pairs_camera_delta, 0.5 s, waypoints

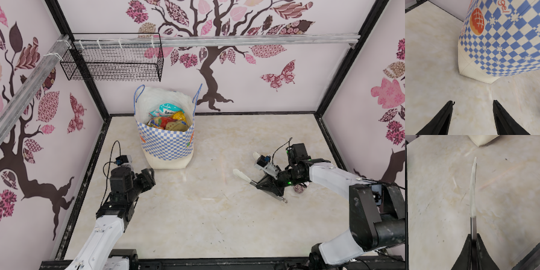R 219 195 872, -71 37 61, 38 -53 76, 8. L -218 148 853, 12 -30 94, 88 -40 -25, 59. Camera 881, -1 -64 -77

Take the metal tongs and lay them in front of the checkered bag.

R: position x=-33 y=-51 z=-54 rotation rx=-3.5 ry=-6.9 rz=+26.9 grip=-8 | L: position x=+72 y=+7 z=-38 rotation rx=-8.9 ry=+21.7 rz=-10.3 grip=-13
